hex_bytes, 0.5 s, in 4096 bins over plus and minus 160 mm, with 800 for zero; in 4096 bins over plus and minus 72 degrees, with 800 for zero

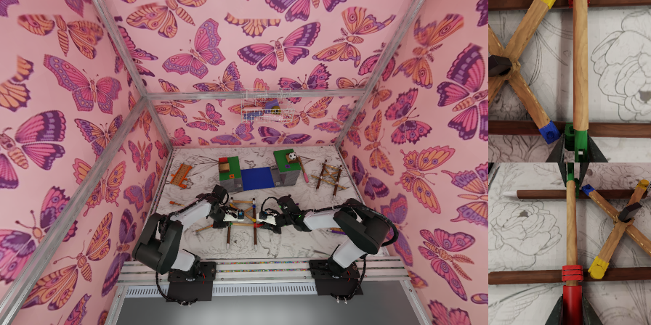R 75 863 310, -79 61 1, 2 0 100, 16. L -88 854 317, 35 94 -2, -4 -1 -100, 19. Camera 886, -1 77 64, 100 1 0

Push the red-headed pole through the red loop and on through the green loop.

79180B7718037FB7FFFFF80C802800800800800D73
